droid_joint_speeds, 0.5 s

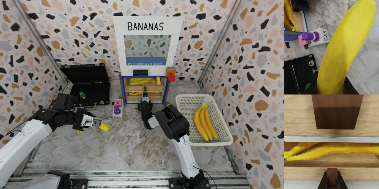R joints 31 134 64 54 29 7, 520 -91 47, 98 2 -22, 2 -100 0, 16. L joints -11 71 60 -50 19 89, 279 193 174, 38 -42 -82, -86 16 -48, 33. Camera -60 -57 795, 64 -2 -77, -1 -100 1

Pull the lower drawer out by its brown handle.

[0.13, -0.26, -0.40, -0.02, 0.12, 0.12, 1.00, 0.00, 0.00, 0.00, 0.00, 0.00, 0.00, 1.00]
